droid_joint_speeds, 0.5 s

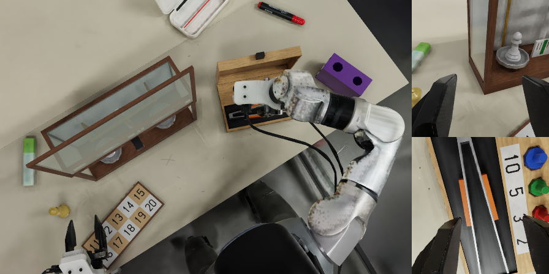R joints -63 -76 49 -14 39 67 47, 282 -210 81, 19 15 -97, 83 -55 8, 42. L joints 30 55 28 -24 -56 7 -23, 260 250 131, 91 -34 -21, -35 -94 1, 46. Camera 151 26 952, 15 -10 -98, -54 -84 0

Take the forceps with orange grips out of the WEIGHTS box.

[-0.34, 0.24, 0.42, 0.19, -0.33, -0.07, 0.41, 0.49, 0.00, 0.00, 0.00, 0.00, 0.00, 0.00, 0.00, 0.44]
